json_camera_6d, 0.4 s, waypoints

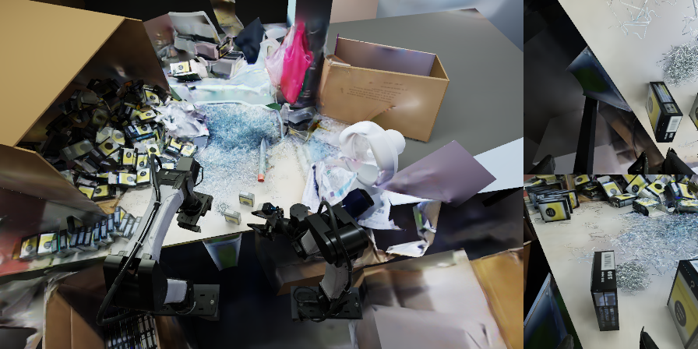R -32 159 963, -93 -15 34, 33 -77 54, 41. L -188 143 872, 16 52 84, 32 -83 46, 72. Camera 978, 1 -51 -86
{"right": {"position": [-0.032, 0.159, 0.963], "rotation": [-0.183, -0.617, -0.765, 0.327, -0.772, 0.544], "gripper": 0.041}, "left": {"position": [-0.188, 0.143, 0.872], "rotation": [-0.935, -0.194, 0.296, 0.316, -0.832, 0.455], "gripper": 0.072}}

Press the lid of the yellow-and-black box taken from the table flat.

{"right": {"position": [-0.021, 0.153, 0.940], "rotation": [-0.176, -0.578, -0.797, 0.306, -0.801, 0.514], "gripper": 0.042}, "left": {"position": [-0.188, 0.143, 0.872], "rotation": [-0.935, -0.194, 0.296, 0.316, -0.832, 0.455], "gripper": 0.072}}
